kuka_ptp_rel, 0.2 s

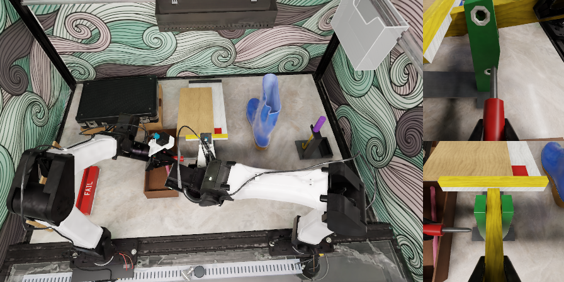R joints 71 91 69 -51 45 65, 215 -25 174, 75 -2 -67, -2 -100 1, 16. L joints -15 96 50 -26 60 65, 266 82 111, -5 -89 -46, -100 4 5, 17. Camera -124 -23 853, 52 -2 -85, -5 -100 -1

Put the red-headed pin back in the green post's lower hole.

R: PTP_REL {A1 0.82, A2 0.34, A3 -2.73, A4 2.92, A5 1.50, A6 0.67}
R: GRIP(0.0)
L: PTP_REL {A1 -0.01, A2 1.62, A3 -2.20, A4 3.93, A5 0.00, A6 0.01}
L: GRIP(0.0)
